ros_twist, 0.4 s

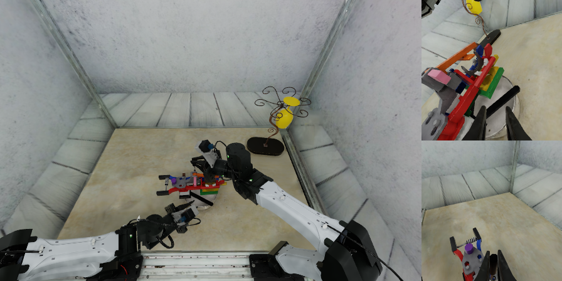R 293 2 279, 41 88 -24, 91 -42 0, 9. L 174 9 157, 66 -70 -27, -73 -52 -45, 19. Camera -55 -55 792, 66 -1 -75, -1 -100 0

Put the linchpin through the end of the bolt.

right_twist: {linear: {x: -0.004, y: 0.002, z: -0.025}, angular: {x: 0.17, y: -0.05, z: 0.03}}
right_gripper: {position: 0.000}
left_twist: {linear: {x: 0.000, y: 0.000, z: 0.000}, angular: {x: 0.00, y: 0.00, z: 0.00}}
left_gripper: {position: 0.019}
